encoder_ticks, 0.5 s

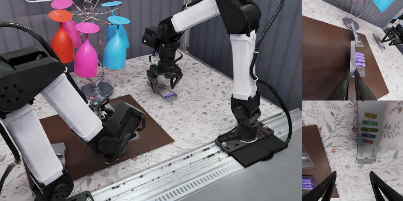R joints 19 102 70 -52 1 24, 326 -194 62, 11 3 -99, -8 -100 -4, 74. L joints -78 81 16 22 -49 -60, 181 66 61, 84 -32 -44, -13 -91 39, 10. Camera -498 322 621, 74 -42 -54, -49 -87 0
2265,3210,2849,1461,2061,2321,74,1162,2972,2229,2303,1494,1360,10

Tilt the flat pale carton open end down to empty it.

2175,3353,3033,1445,2078,2216,74,1162,2972,2229,2303,1494,1360,5
